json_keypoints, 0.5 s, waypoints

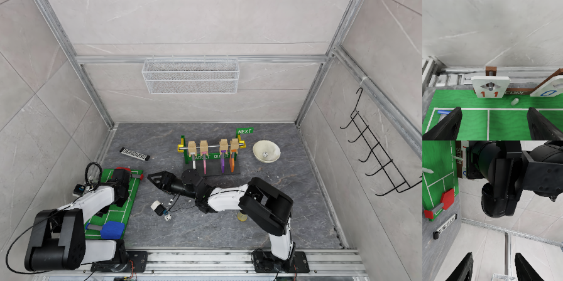R 250 183 199, 31 95 -6, -23 14 96, 49. L 204 456 93, 7 86 -50, 100 -6 5, 75. Camera -128 -44 890, 64 0 -77, 0 -100 0
{"right": {"points": [213.0, 69.0, 206.8, 257.5, 178.2, 165.7, 241.8, 187.8, 232.6]}, "left": {"points": [195.4, 352.3, 153.4, 251.5, 452.9, 95.1, 156.3, 458.2, 90.7]}}

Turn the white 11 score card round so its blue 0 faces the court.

{"right": {"points": [213.1, 69.1, 206.7, 257.7, 178.3, 165.2, 241.8, 187.9, 232.9]}, "left": {"points": [198.8, 394.8, 141.2, 253.0, 495.9, 81.4, 156.7, 501.4, 81.2]}}
